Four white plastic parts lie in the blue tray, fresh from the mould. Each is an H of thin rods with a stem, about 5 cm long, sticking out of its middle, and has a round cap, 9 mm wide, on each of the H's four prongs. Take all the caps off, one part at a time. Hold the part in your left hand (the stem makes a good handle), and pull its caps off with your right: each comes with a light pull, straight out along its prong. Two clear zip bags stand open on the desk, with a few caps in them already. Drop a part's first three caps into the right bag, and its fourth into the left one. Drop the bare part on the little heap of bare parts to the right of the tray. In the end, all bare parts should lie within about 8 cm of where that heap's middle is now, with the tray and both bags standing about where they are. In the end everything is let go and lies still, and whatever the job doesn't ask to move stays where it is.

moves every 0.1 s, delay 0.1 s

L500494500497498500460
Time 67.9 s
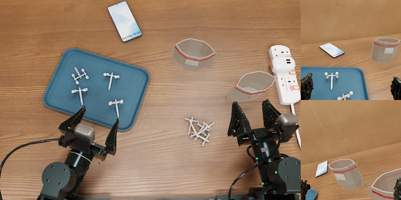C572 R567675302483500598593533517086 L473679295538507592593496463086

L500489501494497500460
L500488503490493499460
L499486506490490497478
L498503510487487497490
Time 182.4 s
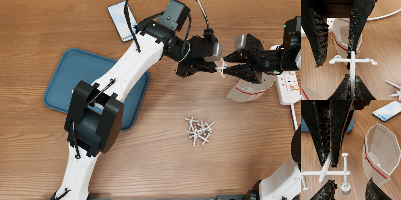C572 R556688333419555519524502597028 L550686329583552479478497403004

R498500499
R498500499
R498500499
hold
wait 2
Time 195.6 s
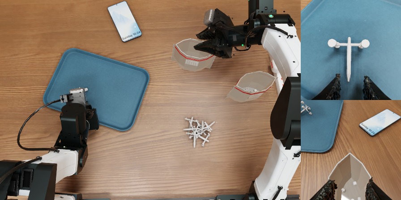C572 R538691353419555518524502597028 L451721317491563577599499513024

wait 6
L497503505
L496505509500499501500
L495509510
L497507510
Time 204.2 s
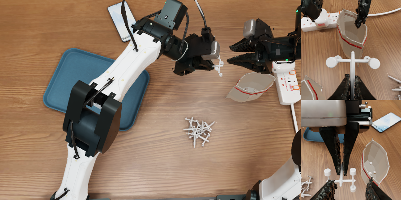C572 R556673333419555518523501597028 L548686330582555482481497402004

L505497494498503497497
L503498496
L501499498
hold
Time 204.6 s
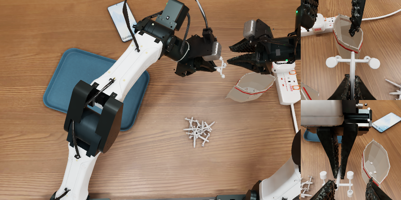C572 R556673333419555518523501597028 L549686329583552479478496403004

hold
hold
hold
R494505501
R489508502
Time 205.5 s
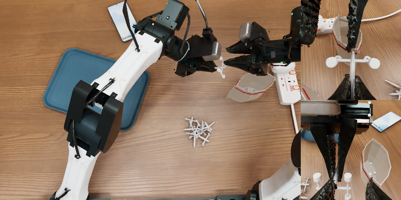C572 R554676334419555519523501597028 L549685329583552479478496403004

R489505501
R488506501
R488507501
R489506500
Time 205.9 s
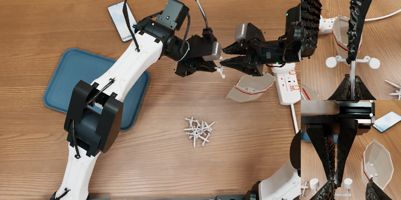C572 R552678334419555519524501597028 L549685329583552479478496403004

R491504500
R493502500
R493500500
R494500500
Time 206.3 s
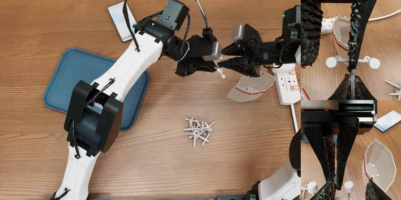C572 R551679334418555519524502597028 L549685329583552479478496403004

R494500500
R494500500
R495501500
R497501500
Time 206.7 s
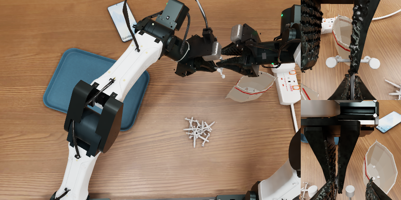C572 R550679334418555518523502597028 L549686329583552479478496403004

hold
hold
hold
hold
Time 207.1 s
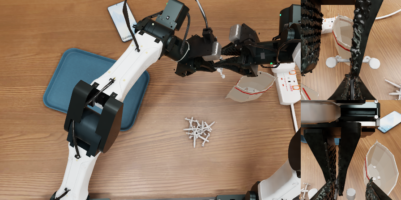C572 R550679334419555518523502597028 L549686329583552479478496403004

hold
hold
R500500500500500500472
R500500500500500500472
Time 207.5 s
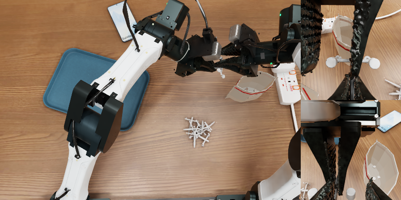C572 R550679334419555518523502597008 L549686329583552479478496403004

R500500500500500501493
R500500500500500501493
R500500500500500501493
hold
R497491502
R494483504501500500493
R491478505
R489473507
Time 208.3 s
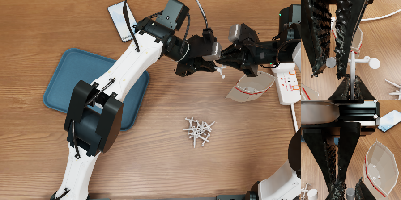C572 R549678334419556518524503597008 L549686329583552479478496402004

R488469507503500501493
R490470506
R502473507
R512476507500501502493
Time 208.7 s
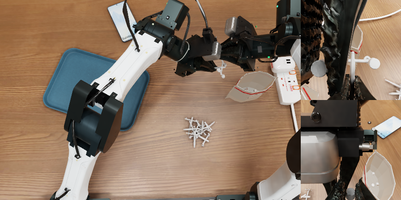C572 R546671335419556518523503597008 L549686329583552479478496402004

R525489503501502502493
R535506501502503503493
R535516499501503503493
R533525496500502503493
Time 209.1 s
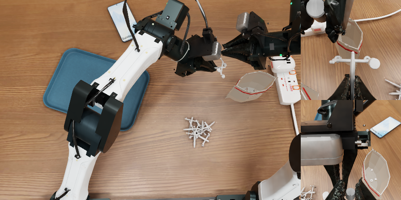C572 R552668334419555520526504596008 L549686329583552479478496402004

R531529496501502502493
R534532496502502502493
R526526498
R526526499502501502493
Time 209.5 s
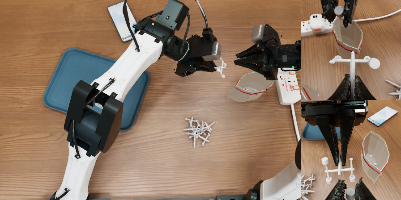C572 R563676331420555523530504595008 L549686329583552479478496402004

R529530497501502502493
R535536496500504502493
R527529498
R526529497501502501493
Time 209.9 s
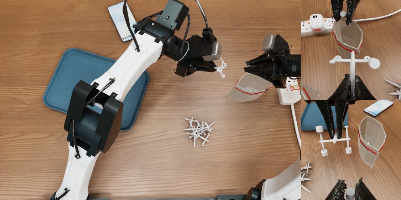C572 R570683329420555526534504594008 L549686329583552479478496402004

R528531495501502500493
R528531495
R525529496
R522526496499501499493
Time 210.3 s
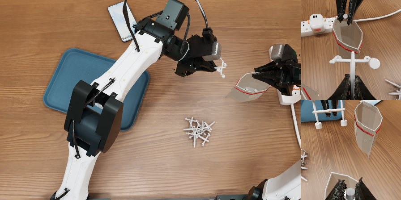C572 R578690327421554529536503593008 L549686329583552479478496402004

R516521497
R511517498
R508511500499500500521
R507508500499500500521
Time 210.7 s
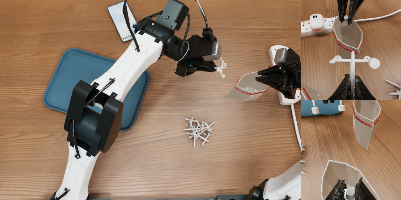C572 R581692326422555530537502593013 L549686329583552479478496403004

R497501500500499500515
R487494500500497500500
R473484499500496501500
R460473499501495501500
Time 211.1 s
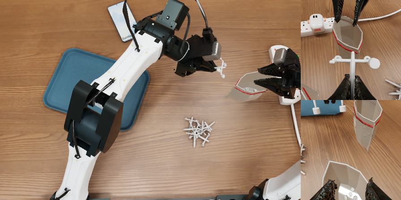C572 R577691326421555528534502594028 L549686329583552479478496403004

R451463499502494501500
R447458500501494502500
R453465501499496503500
R463474503499498503500
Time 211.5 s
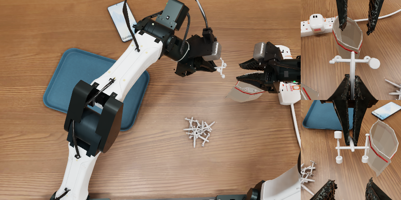C572 R562681325420555522526498597028 L549686329583552479478496403004

R474480505499500502500
R479483505499500502500
R486486505
R491493505
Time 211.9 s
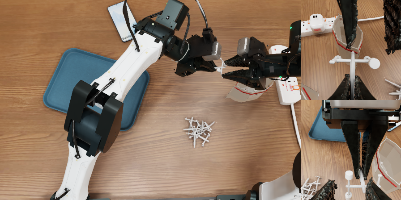C572 R552677324418555519523500597028 L549686329583552479478496403004

R494498505500501500500
R493501503
R493505501
R495507500497501500500
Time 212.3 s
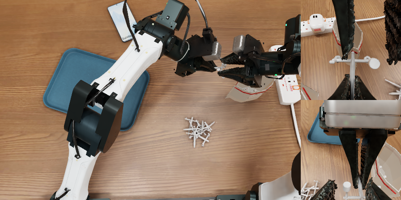C572 R549676326418554520523499597028 L549686329583552479478496403004

R495508499497501500500
R495508500
R497506499
R499503500
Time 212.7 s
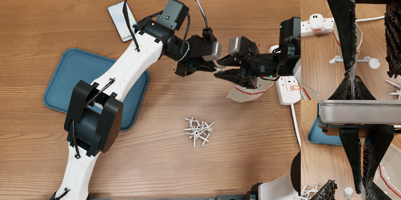C572 R548679325418554519523501597028 L549686329583552479478496403004

hold
hold
hold
hold
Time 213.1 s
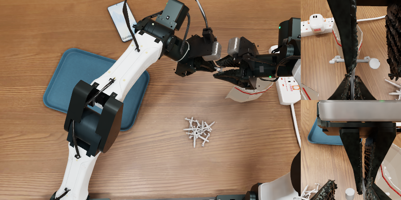C572 R548679325418554519523501597028 L549686329583552479478496403004

R500501501499500499472
R500501500499500499472
R500500501499500500493
R500500501500500500493
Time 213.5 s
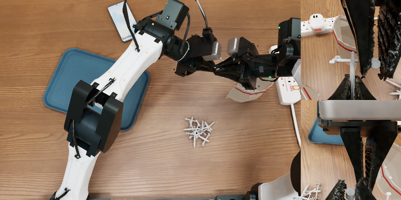C572 R548679325418555519524502597008 L549686329583552480478496402004

R500500501500500500493
R497492503
R494483505501500499493
R491478506
R488474506
R489472505503500502493
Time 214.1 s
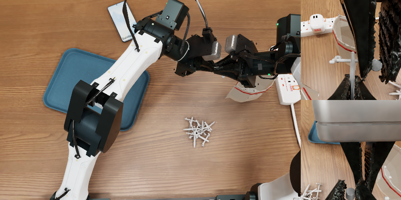C572 R546677326420557518523502597008 L549686329583552479478496402004

R491472504
R502473504501501503493
R512474504500501504493
R524489503500502504493
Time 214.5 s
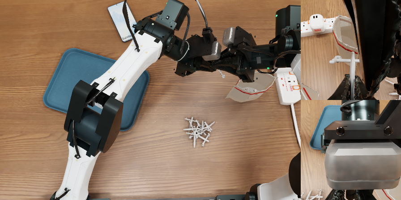C572 R544669326419557517523504597008 L549686329583552479478496402004

R534505504502502504493
R535516503501502504493
R533523503502501504493
R533528502502502504493
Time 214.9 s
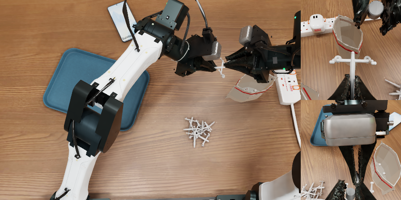C572 R555670326420556521528504596008 L549686329583552479478496402004

R534532500501502504493
R525525500500501504493
R525525500501501503493
R527527500501502503493
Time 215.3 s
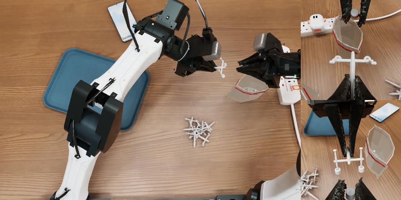C572 R564678327420556523530503595008 L549686329583552479478496403004

R534533500501503503493
R527528500500503503493
R526528499501502502493
R528529499501502502493
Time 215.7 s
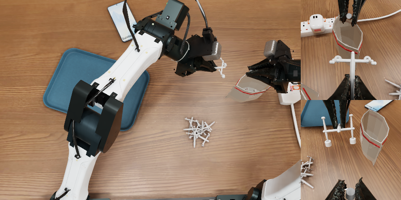C572 R572685326421555526534504594008 L549686329583552479478496403004

R528529499
R525528499501502501493
R522524500
R515517499
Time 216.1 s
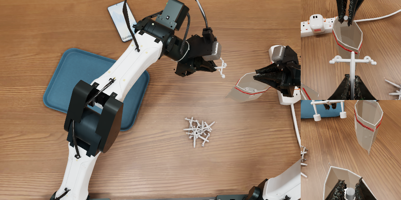C572 R580691327422555529536503593008 L549686329583552479478496403004

R511514499
R507507500501501500521
R507503501501501500521
R497499498500500501515
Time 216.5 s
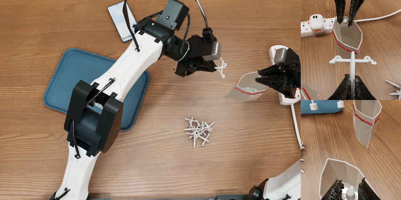C572 R581693327422555529536502593027 L549686329583552479478496403004

R488495497501498501500
R477491495501496501500
R467487494501495502500
R460484493501494502500
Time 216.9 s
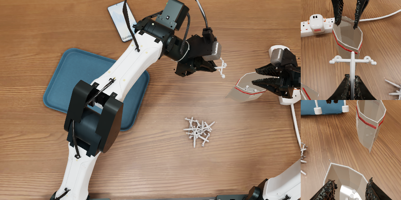C572 R577692326421555527533502594028 L549686329583552479478496403004

R461485493500495503500
R464486493499496504500
R469490495499498505500
R474493496499499505500
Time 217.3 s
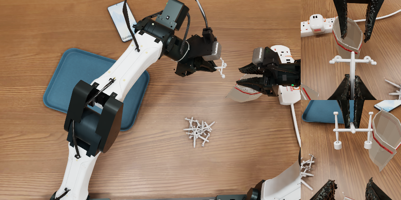C572 R564688325420556521525499597028 L549686329583552479478496403004

R478494496498499505500
R481494496498500504500
R485495497498500504500
R488497497498500504500
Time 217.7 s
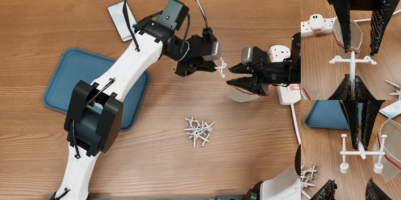C572 R558687324419556519523500597028 L549686329583552479478496403004

R490500499499501503500
R490502499
R490502498498501502500
R491501498
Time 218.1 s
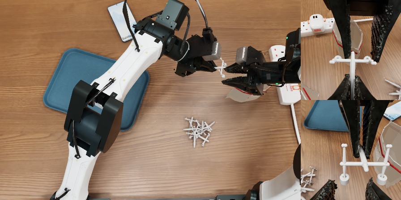C572 R555688325419556519523500597028 L549686329583552479478496403004

R494500497
R497500497
R499499497
R499499497
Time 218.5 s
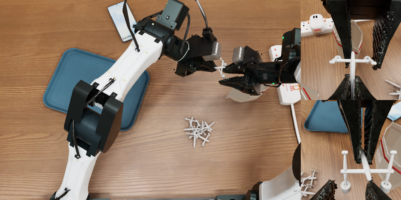C572 R554689325419556519523502597028 L549686329583552479478496403004

R499499497
R499499497
R499499498
hold
